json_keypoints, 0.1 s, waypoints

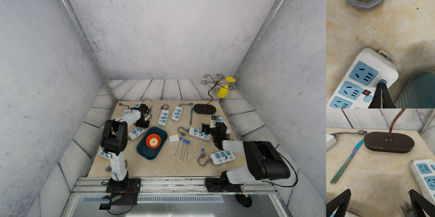R 396 -315 77, 88 -6 -48, -5 -100 5, 96. L 388 219 42, 9 -4 -99, -21 -98 2, 0. Camera -55 60 801, 66 0 -75, -1 -100 0
{"right": {"points": [290.7, -307.2, 134.5, 398.5, -257.2, 74.3, 393.0, -372.6, 79.8]}, "left": {"points": [376.9, 223.7, 161.8, 385.9, 209.3, 42.6, 390.1, 228.8, 42.2]}}

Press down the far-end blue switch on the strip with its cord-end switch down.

{"right": {"points": [290.7, -307.2, 134.6, 398.5, -257.2, 74.4, 393.0, -372.5, 79.9]}, "left": {"points": [377.7, 225.0, 144.6, 382.2, 212.8, 24.9, 386.4, 232.4, 24.8]}}
